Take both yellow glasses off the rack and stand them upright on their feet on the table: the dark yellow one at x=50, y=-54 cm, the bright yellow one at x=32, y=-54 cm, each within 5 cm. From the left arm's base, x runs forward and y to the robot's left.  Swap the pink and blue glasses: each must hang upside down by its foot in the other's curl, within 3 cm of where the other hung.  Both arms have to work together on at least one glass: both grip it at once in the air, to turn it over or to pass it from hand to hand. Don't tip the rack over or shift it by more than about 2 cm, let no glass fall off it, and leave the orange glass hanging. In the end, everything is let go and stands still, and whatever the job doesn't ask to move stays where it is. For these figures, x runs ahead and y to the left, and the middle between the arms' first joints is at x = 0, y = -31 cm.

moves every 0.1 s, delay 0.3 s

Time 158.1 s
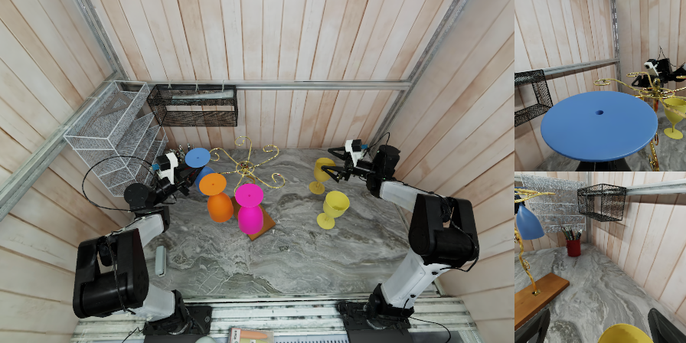C550 R562642378410507543544500590092 L457620358580480556559512420011

R486482476505501501500
R485486473504501501500
R481489463503500501500
R485486473504501501500
R486485474505501501500
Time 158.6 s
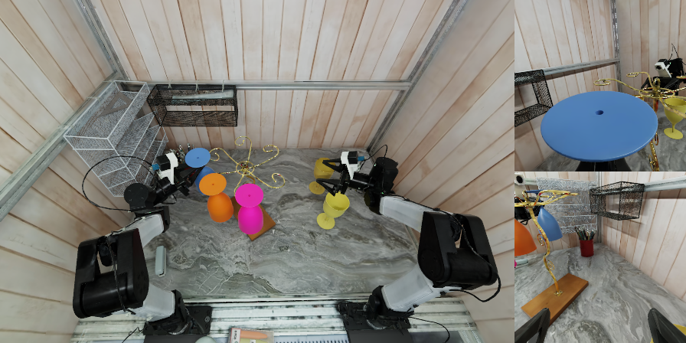C550 R555642365409507541542503591092 L457620358580480556559512420011

R486487473504501501500
R482491464503499502500
R486489474504500501500
R486489475504499502500
R484491473503499502500
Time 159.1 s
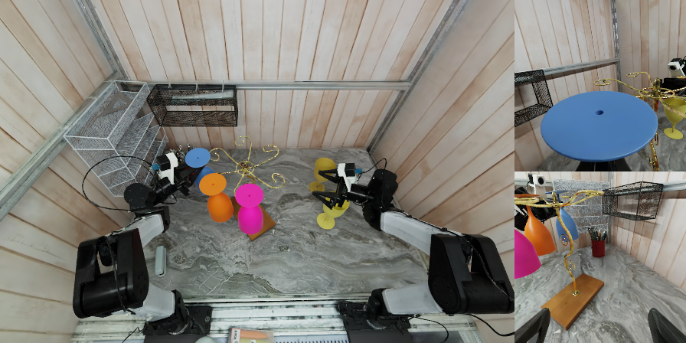C550 R548642351408506538538503592092 L457620358580480556559512420011

R479493464502497502500
R485490474503499502500
R482492479503497502500
R477498480502495502500
R469504474501492503500
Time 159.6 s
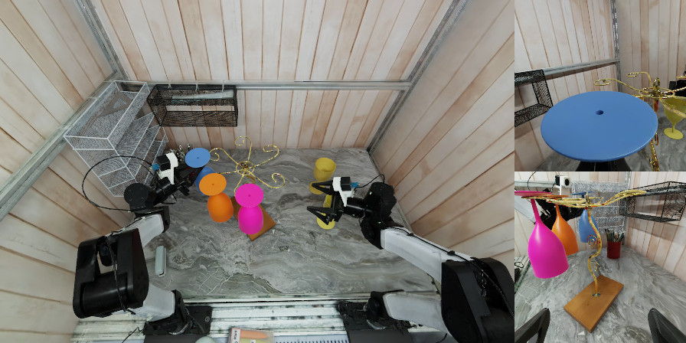C550 R541641338405504531531502595092 L457620358580480556559512420011

R465506478502491503500
R464508486502491503500
R463509492502492503500
R475503497503496503500
R477498500504497504500
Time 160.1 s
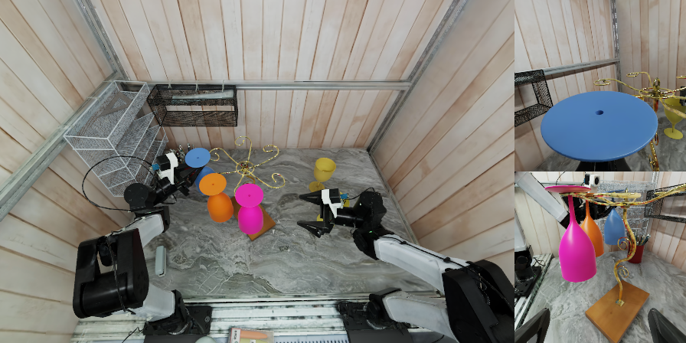C550 R529645328401503516516503599092 L457620358580480556559512420011

R479494503506498504500
R477496504505497504500
R478494503505497504500
R482492504505499504500
R486491504505500504500
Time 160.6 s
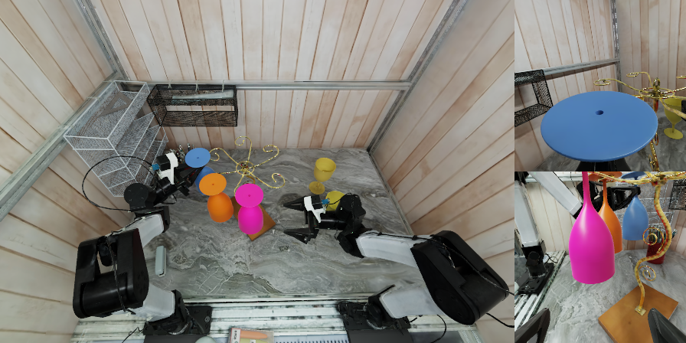C550 R519652325400503505506506600092 L457620358580480556559512420011

R488490505504500503500
R489491505503501503500
R488492505503501503500
R488494504503500503500
R488494504503500503500
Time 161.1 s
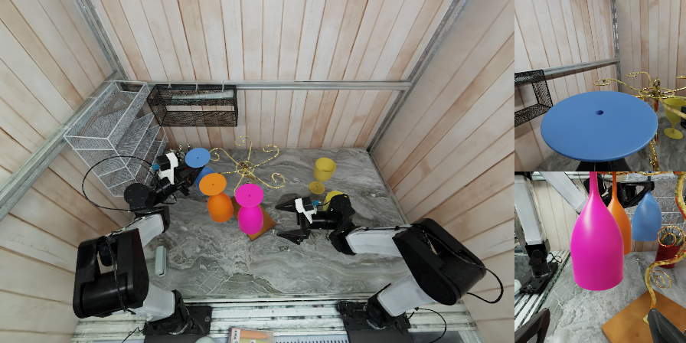C550 R515653325400502501501504600092 L457620358580480556559512420011

R490491505503501503500
R493489504503502503500
R495489505503502503500
R496490505503503503500
R496490505502503503500
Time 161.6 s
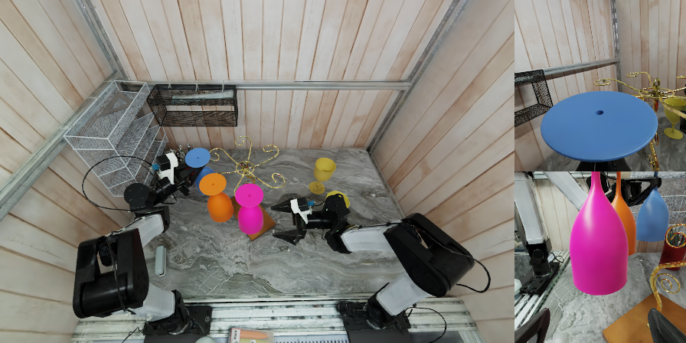C550 R512654324400502498498504600092 L457620358580480556559512420011

R496491505502503502500
R496492505502502502500
R496492505502502502500
R496492504502502502500
R496492504502502502500
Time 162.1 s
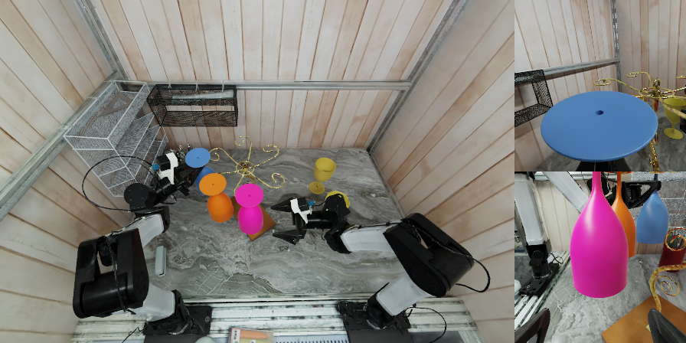C550 R512653324400501499499504600092 L457620358580480556559512420011

R496492504502502502500
R496492504502502502500
R496492504502502502500
R496492504502502502500
R498494504
R499497503
R500498502
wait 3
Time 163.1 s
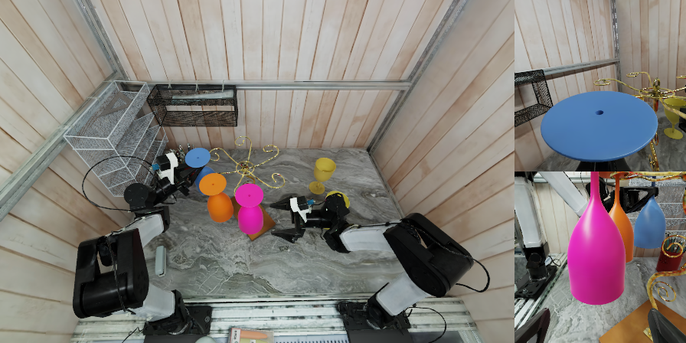C550 R511652325400500500500502600092 L457620358580480556559512420011

hold
R492495502501500503500
R485491502502500506500
R475495501501498506500
R471499499500497505500
R471499499500497504500
R474499498500497504500
R478498498500497503500
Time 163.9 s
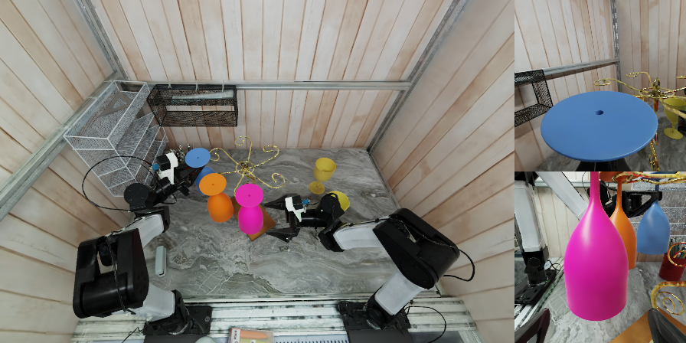C550 R504651325400495497496502600092 L457620358580480556559512420011

R480498499500498503500
R486498500
R488499499500499502500
R490500499
R490501499
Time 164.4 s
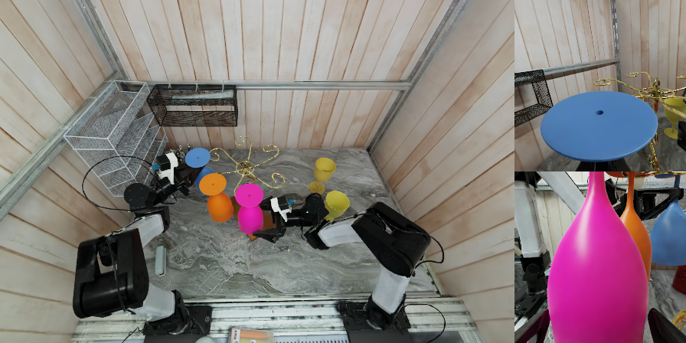C550 R494651324401492491491501600092 L457620358580480556559512420011

R492501499500499500500
R496500500
R500500500
R501502500
R501503499
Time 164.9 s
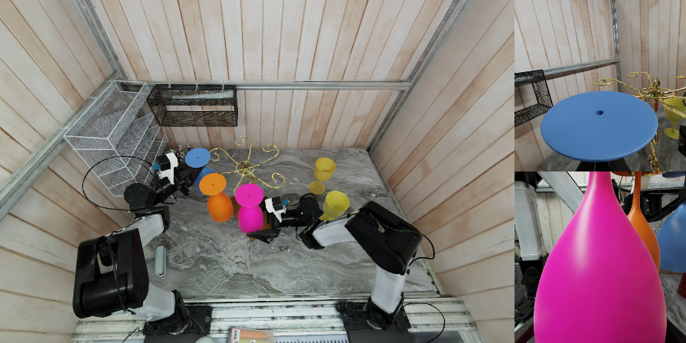C550 R491651324401490490490501599092 L457620358580480556559512420011

R501503500500500499495
R501503499500500499495
R501503499500500499490
R501502500500500499490
R501503499500500499490
R501503500500500499490
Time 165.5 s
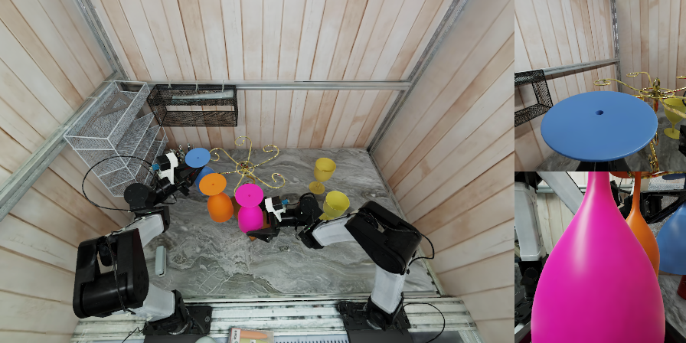C550 R491651324401490490490501599085 L457620358580480556559512420011

R501503499500500499495
R501503499500500499495
R501499500500500499495
R501495500500500499505
R501495500
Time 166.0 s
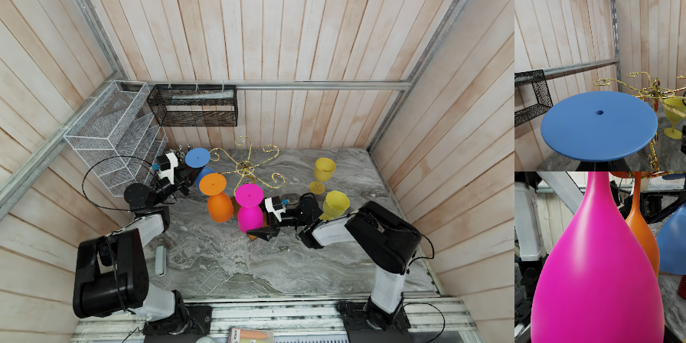C550 R491651324401490490490501599080 L457620358580480556559512420011

R501495500
R501495499
R501495499
R501495499
R501496499
R501496499
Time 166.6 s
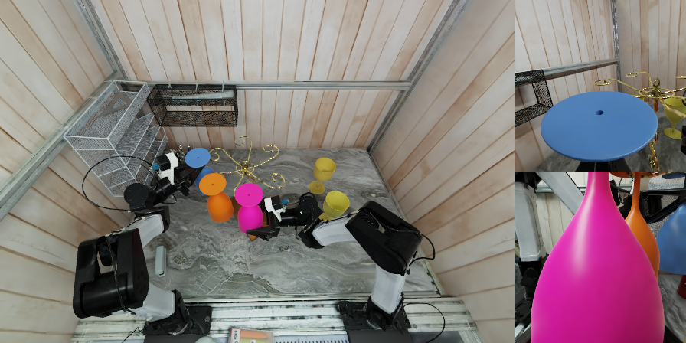C550 R490651324401491490490502599080 L457620358580480556559512420011

R501495499
R501496499
R501496499
R501495499
R501496499
R501496499
R501495499
R501496499
R501496499
R501495499
R501495499
R501495499
R501495499
R501496499
R501496499
R501496499
R501496499
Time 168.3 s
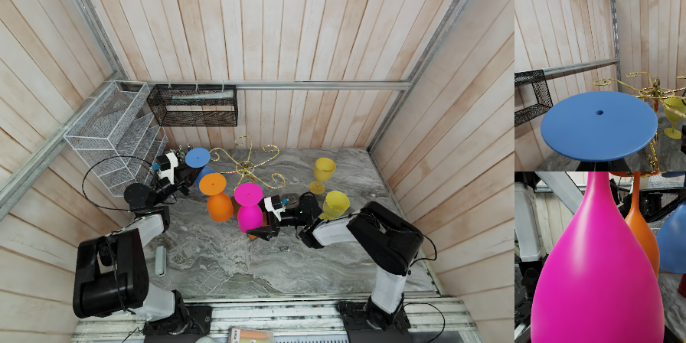C550 R490651324401492490490503599080 L457620358580480556559512420011

R501496499
R501491500
R500486501
R498494499499502499500
R496504497496503498500
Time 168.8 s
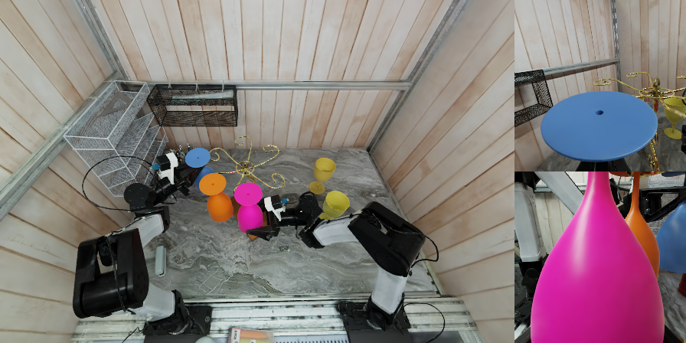C550 R491650324401492490490502599080 L457620358580480556559512420011

R492509496494504497500
R490510495493505496500
R489503497493505497500
R488496501494506499500
R490494505495506500500
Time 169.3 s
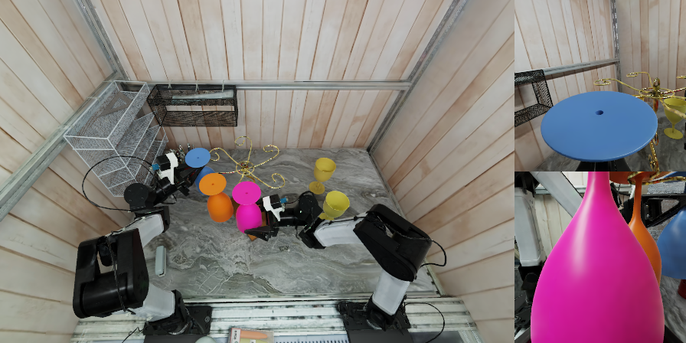C550 R488648322401493492492504600080 L457620358580480556559512420011

R490494509495506500500
R494499515495506500500
R497503519495506500500
R500502516497504501500
R502501514498501503500
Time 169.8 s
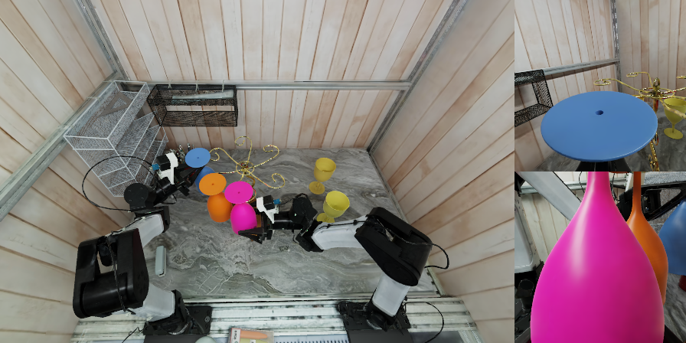C550 R485648323400495498498509600080 L457620358580480556559512420011

R507506513497501502500
R510511512497501502500
R513511510498501503500
R514511507499500504500
R518506503500500504500
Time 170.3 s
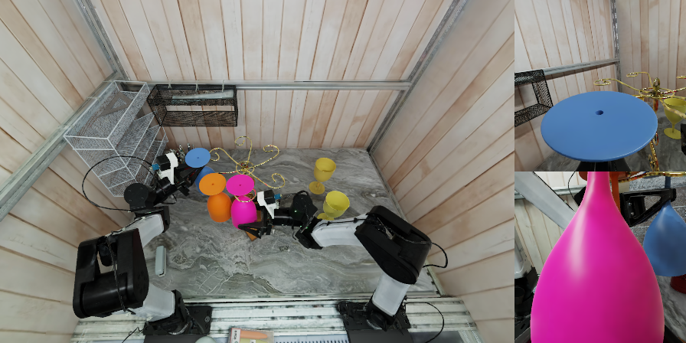C550 R486647327400493503502511599080 L457620358580480556559512420010

R521499500501500505500
R521499495501500504500
R520499492501500503500
R516497490502499502500
R513494489502499503500
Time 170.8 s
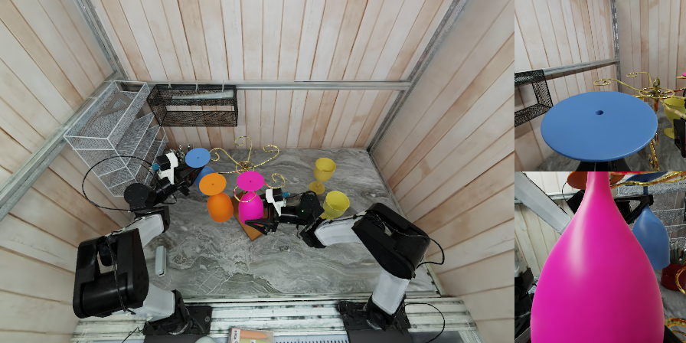C550 R492648330401490506505512599080 L457620358580480556559512420010

R511494490502499502500
R510497489
R509498490
R507499492
R503499497
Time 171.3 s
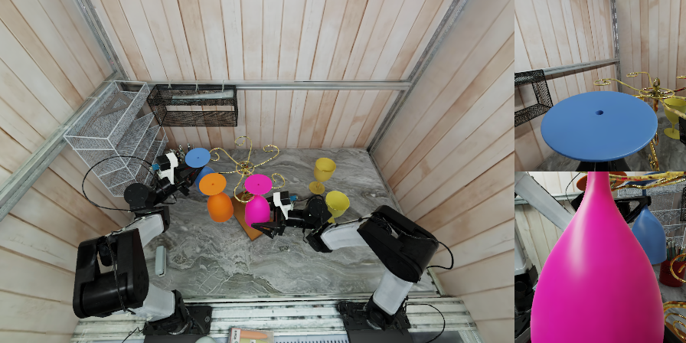C550 R497648327401490506505512599080 L457620358580480556559512420010

R500499500500500501500
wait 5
R504501491501498500500 L495498500498498499500
R507504482501496499500 L490496501496496499500
R513512475499493494500 L479491503492490498500
R517518470499489490500 L471483504489486497500
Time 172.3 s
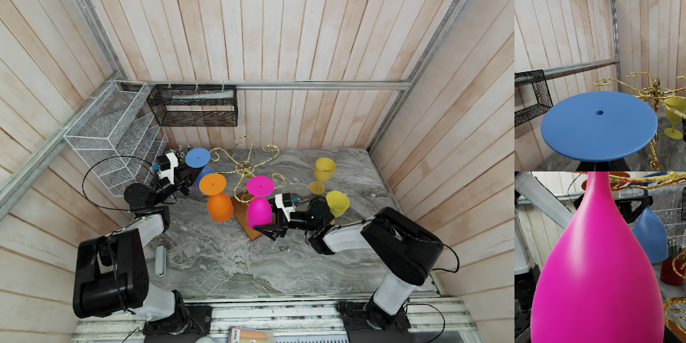C550 R497648326401490506505512599080 L457620358580480556559512420010

R524511474500487490500 L472470504491485498500
R530508480500486489500 L475461506491486497500
R534506484499486490500 L479461507492487497500
R540497485500485491500 L485453506493489497500
R545491485501484491500 L490445505494491498500
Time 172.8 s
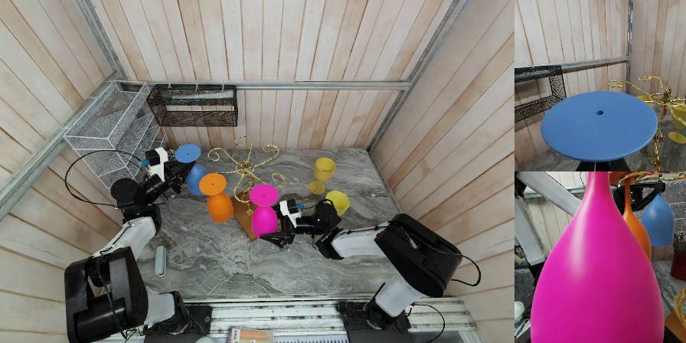C550 R504648319400496498497511599080 L449612359573484567568504427010

R545477495500489493500 L495435502496492499500
R540464504500494495500 L500432498496493499500
R532457514497500497500 L513440488496493499500
R527457520494504497500 L526449480495494499500
R521465520492505498500 L535470474495494499500
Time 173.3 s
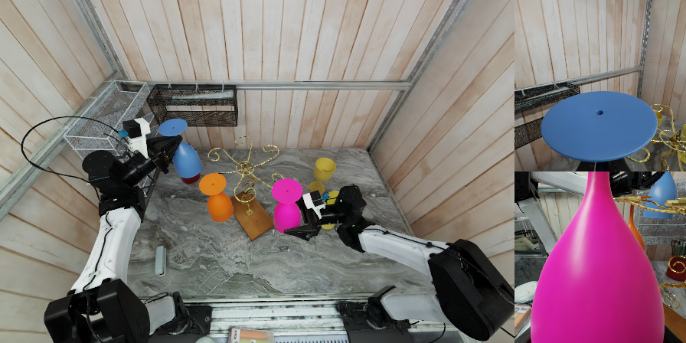C550 R521635321400501491491500600080 L445588361565485574575501434010

R517470518492505498500 L534484472496494499500
R515475516492505499500 L531496474497493500500
R510485509491503499500 L517501485497493500500
R507489506492502500500 L517505486498493500500
R505491505493502500500 L520507485498493500500
